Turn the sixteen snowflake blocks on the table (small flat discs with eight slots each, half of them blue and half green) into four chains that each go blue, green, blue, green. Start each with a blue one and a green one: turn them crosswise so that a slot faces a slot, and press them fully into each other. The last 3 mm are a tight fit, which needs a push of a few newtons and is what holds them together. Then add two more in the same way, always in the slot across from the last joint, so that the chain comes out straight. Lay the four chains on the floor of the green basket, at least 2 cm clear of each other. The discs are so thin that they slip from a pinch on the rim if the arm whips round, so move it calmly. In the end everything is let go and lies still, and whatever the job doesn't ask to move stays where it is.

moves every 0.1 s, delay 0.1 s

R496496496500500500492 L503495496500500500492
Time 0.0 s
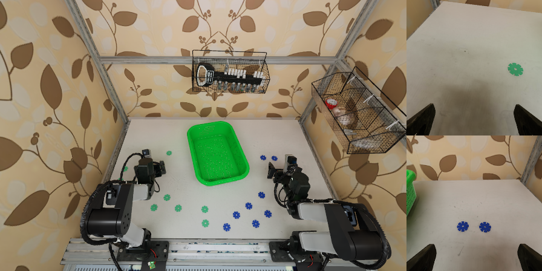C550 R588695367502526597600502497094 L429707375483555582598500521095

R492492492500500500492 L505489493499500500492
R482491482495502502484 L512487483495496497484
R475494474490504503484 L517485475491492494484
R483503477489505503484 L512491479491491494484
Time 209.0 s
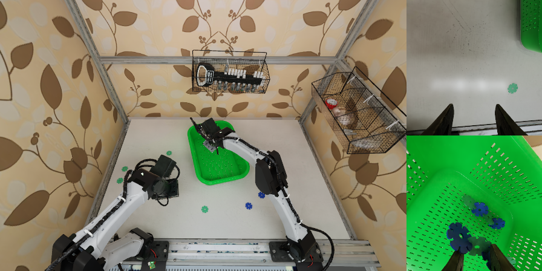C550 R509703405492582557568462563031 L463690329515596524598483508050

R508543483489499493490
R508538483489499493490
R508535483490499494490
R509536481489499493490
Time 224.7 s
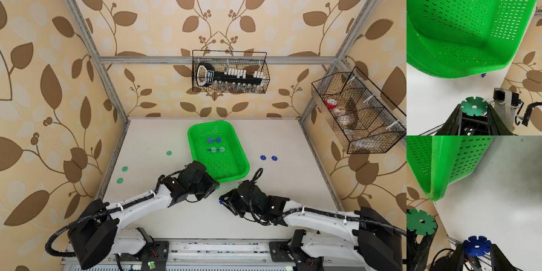C550 R515696323435567536554574459031 L511689335567568530558427537031

R485470506506496509490 L507479502505500494490
R485470504506496508490 L506478503505500494490
R485471504506497508490 L506479503505500494490
R485471504506497508490 L506479503505500494490
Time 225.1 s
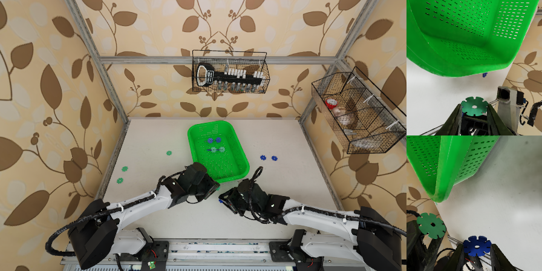C550 R515695324435567536553574459031 L511690335566568530558427538031

R486471504506497508490 L506478503505501494490
R488474504505497508490 L505480503505501494490
R491481502504498506490 L505483503504501495490
R495487501503498505490 L504489503503500497490
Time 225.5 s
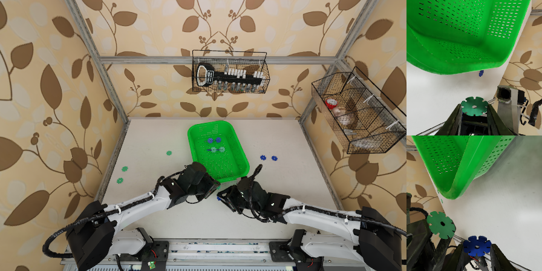C550 R513691325432563537551577462031 L512687335568565532555425536031

R497492500502499503490 L503494502
R499495501 L502496501
L502496501
L501496501
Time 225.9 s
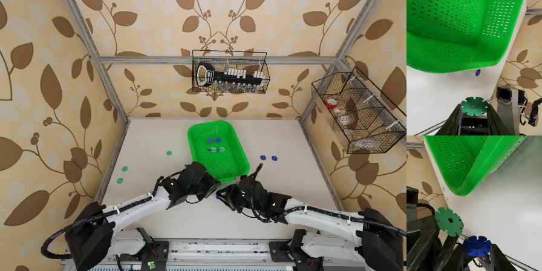C550 R511688325429560538549580465031 L513686335569564533554423534031

L501496501
L501498501
hold
hold
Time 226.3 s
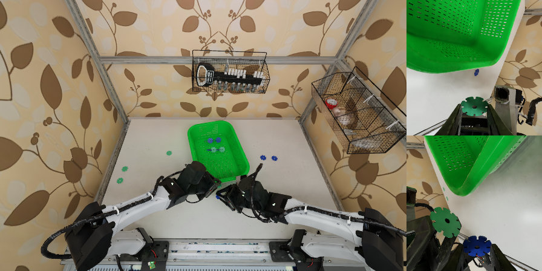C550 R511688325429560538549580465031 L513685335570563533554423534031

hold
R499500502
R499499505501501500490
R499498505
R499499505
R500500505
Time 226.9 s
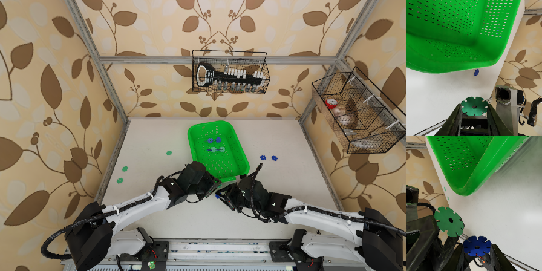C550 R511687325429559538548580466031 L513685335570563533554423534031

R500501505
R500502504
R500503503
R500504502
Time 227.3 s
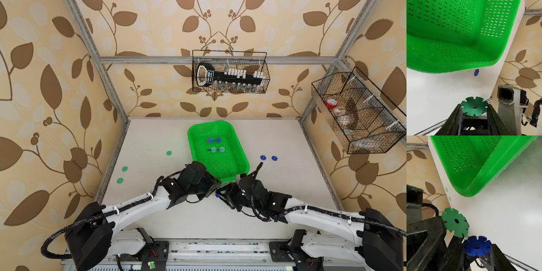C550 R511686326428558539548581466031 L513685336570563533554423534031

R501505502
R501504502
R500503501
hold
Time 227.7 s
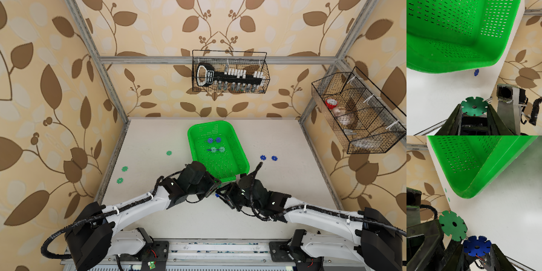C550 R511687327429559539548580465031 L513685336570563533554423534031

hold
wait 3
R500499502
R501497505
R501497505
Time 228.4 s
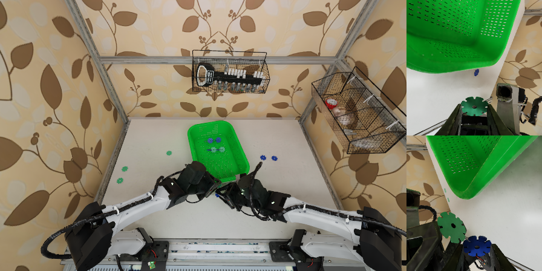C550 R511687327429559539548580465031 L513685336570563534554423534031

R501498505
R501501502
R501501502
R502501501
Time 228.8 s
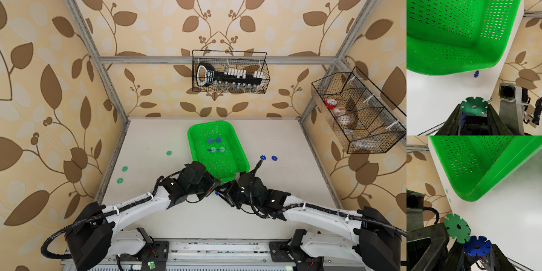C550 R511686328429559539548581466031 L513685336569563535554423534031

R502502502
R503502502
R503502503
R503502503
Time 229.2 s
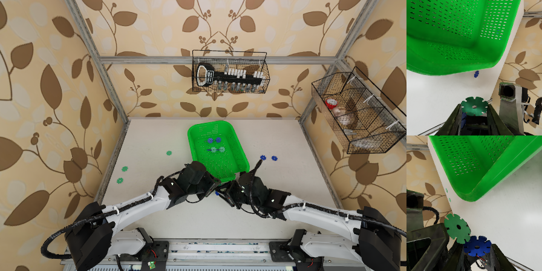C550 R511686328429559538548581466031 L513685336569563535554423534031

R504502504
R504502504
R504501505
R504501505
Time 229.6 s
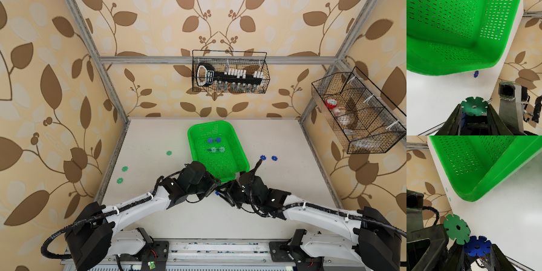C550 R511686328428559537548581466031 L513685336569563535554423534031

R504502504
R503501504
R503501505
R503501505
R503501504
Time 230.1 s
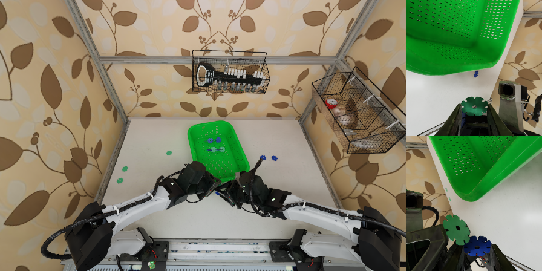C550 R511686328428559537548581466031 L513684336569563535554423534031

R503501504
R503501504
R502501504
R502501504
R502500503
R502500503
R502501503
R502501503
R502500503
hold
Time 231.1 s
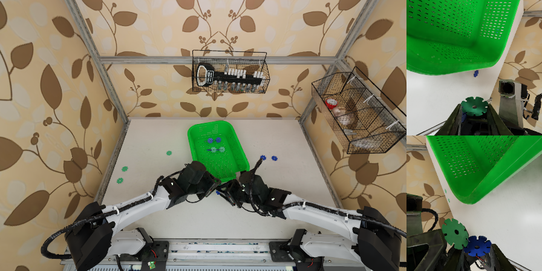C550 R512687330429559538549580465031 L513684336570563534554423534031

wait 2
R499498501
R499497503
R499495505
R499493507501500500490
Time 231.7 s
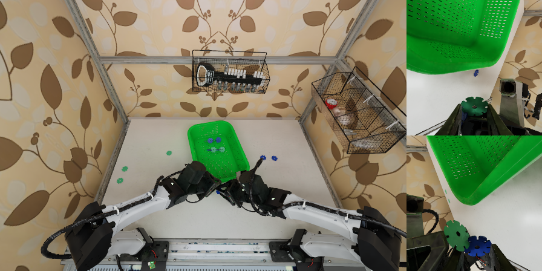C550 R512687330429560538549580465031 L513684336570563534554423534031

R500492508
R500491509502500501490
R500492507 L499501498
R499493505 L499502498
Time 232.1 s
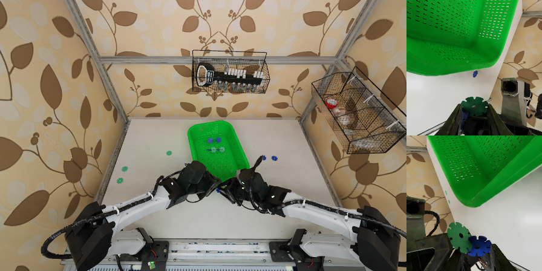C550 R512686331430560538549580465031 L513684337570563535553422533031

R499494505 L499503497
R499494505 L499502497
R499494505 L499503498
R499494505 L499503498
R499494504 L499503497
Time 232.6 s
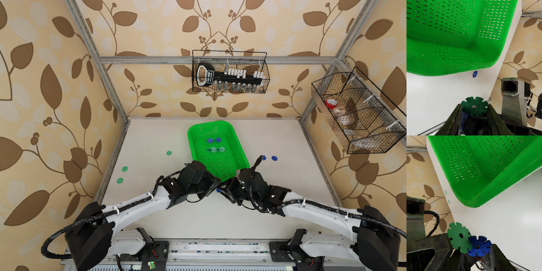C550 R512685331430560538550579465031 L513684337570562535553422533031

R499494504 L499502498
R499494504502501502490 L499503498
R499494504502501502490 L499503498
R499495504 L499502497
R499495504 L499503498
R499495504 L499503498
R499495504 L499502498
R499495504 L499502498
R499495504 L499502498
R499495503 L499503497
R499496503 L499503497
R499495503 L499503497
R499495503 L499503497
R499496503 L499503497
R499499500 L499503497
R498502496500501501490 L499503497
R498503494 L499503497
R499505492 L499503497
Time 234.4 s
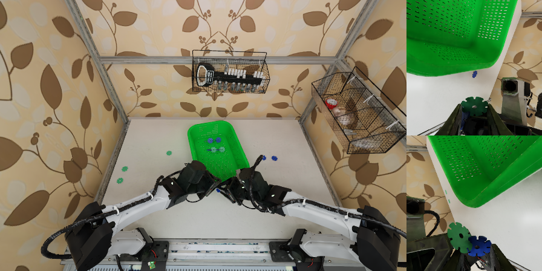C550 R512685331430560537550580465031 L513684337570562535553422533031

R499505492 L499503498
R499505493 L499502498
R499504493500500501514 L500502498
R499504493500500501512 L500501498
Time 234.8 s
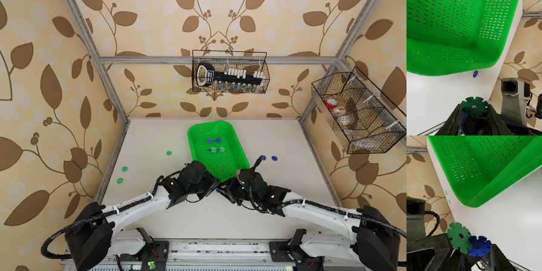C550 R512686331430560538549580465032 L513684337569563535553422534031

R499503493500500501509
R497500493 L501501498
R497499494 L501501499
R497498494 L502500499
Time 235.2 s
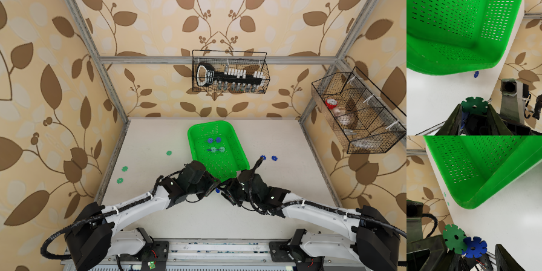C550 R512687331431561540549579464042 L512685336569564535553423535031

R497498494499498502500 L502499500
R497498495499497501500
R499497493500497501500
R502495491500497501500
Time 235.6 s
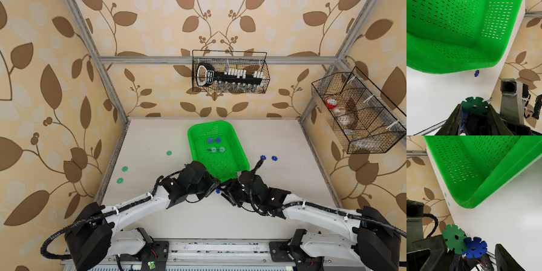C550 R513687331431560540548580464042 L512685336569564534554423535031

R507492487500497501508
R511491484499497500508 L500500502
R521496483497498497505 L499501502
R530500484495499495500 L496504504
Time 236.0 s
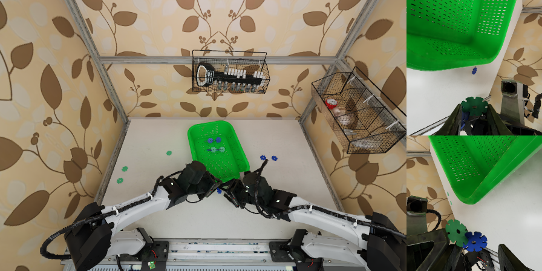C550 R515684329430558542547581465049 L514683335572562533553421532031

R538512488489500488500 L494506505499497502490
R546527492483502481500 L495504507500496502490
R549549488475501472500 L499489510504495499490
R550558481470499469500 L502479509506495496490
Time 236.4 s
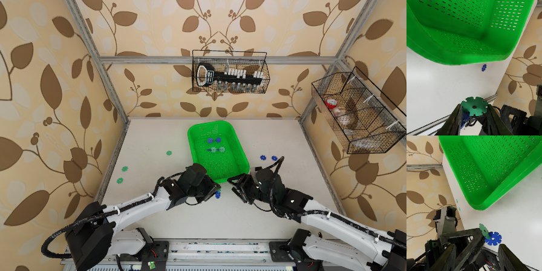C550 R525677333434556550543583464050 L512688332569567527558427536031

R550561478468498469500 L502479499506496496490
R550560476467498470500 L501479492506496495490
R549558474466498471500 L500489488506495495490
R549555473466498472500 L497504488505494497490
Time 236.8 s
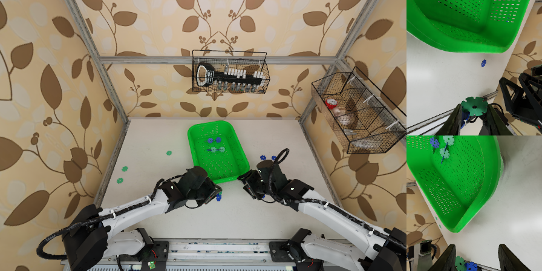C550 R538686339453575546555566448050 L513687327570566526558426533031

R548553472465499473500 L498510494504493497490
R549551472465500474500 L501506502505492495490
R548550471465500474500 L504492511507492493490
R547547470466501476500 L507483515508492492490
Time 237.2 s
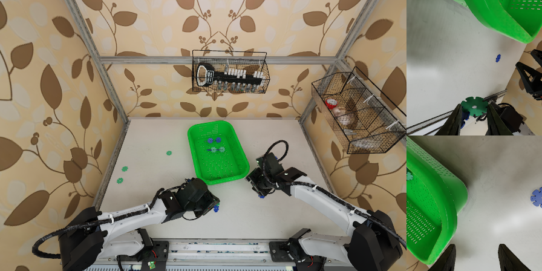C550 R549696343473590534562544434050 L510695319567570524561429535031

R536538465470499481500 L507479517507493491490
R531534463472499484500 L506479516507494492490
R527531462473499486500 L505481515506494493490
R526531464473500487500 L505482515506494493490
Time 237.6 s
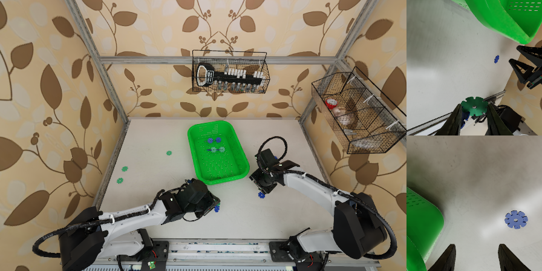C550 R558705346488596525564527428050 L511695320568569527560428535031

R525530463473500488500 L504484513505495494490
R520524461475499491500 L503488509504497496490
R516522460476498493500 L502493505502498498490
R514521459478498494500 L501496503
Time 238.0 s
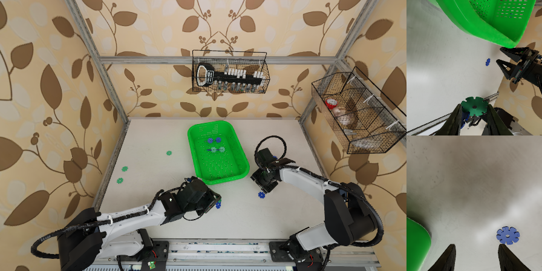C550 R562710347495598520563518425050 L512692323570564532555423534031

R512522459478498495500 L501497502
R512523459478498496500 L501498501
R513526457477498496500 L501498500
R513528455477498496500 L501498500
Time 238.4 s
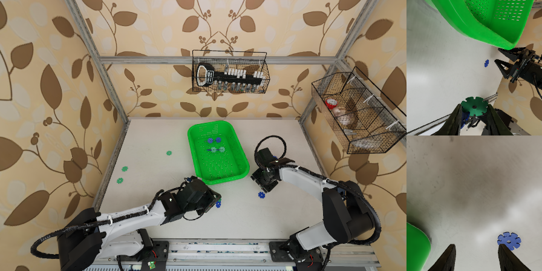C550 R563711349496598521563519425050 L512691323570564533554423534031

R512526453477497496500 L501498500
R511523453477497496500 L501498500
R510520454477498496500
R510520453476498496500
